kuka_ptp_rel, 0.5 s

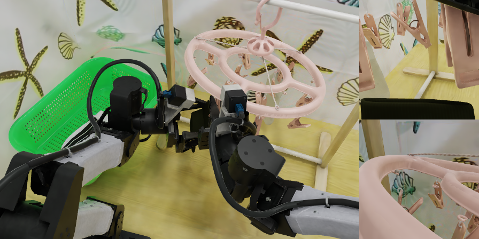R joints 70 67 31 43 48 -5, 232 43 292, 92 38 10, 38 -92 -2, 13. L joints -3 61 21 28 68 19, 248 62 206, 34 -94 -8, -94 -32 -14, 79. Camera -222 12 780, 62 14 -77, 24 -97 1

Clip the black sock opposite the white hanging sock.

R: GRIP(9.0)
L: PTP_REL {A1 -0.08, A2 -0.18, A3 0.11, A4 -0.66, A5 -0.12, A6 -0.10}
L: GRIP(72.5)
